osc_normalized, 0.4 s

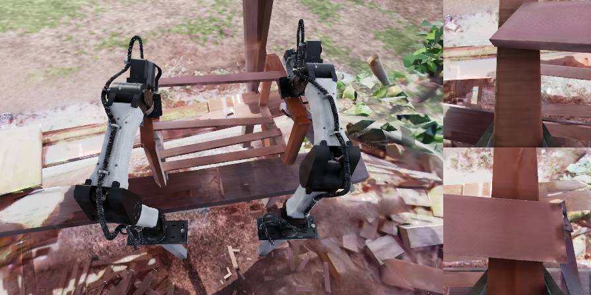R 416 -237 274, 57 8 -82, 16 -99 2, 40. L 332 241 291, 52 24 -82, 18 -97 -17, 38. Camera -182 10 914, 50 -2 -86, -4 -100 0

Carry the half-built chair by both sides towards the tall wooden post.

[0.000, 0.000, 0.000, 0.000, 0.000, 0.000, 1.00, -0.002, 0.001, -0.004, 0.000, 0.000, 0.000, 1.00]
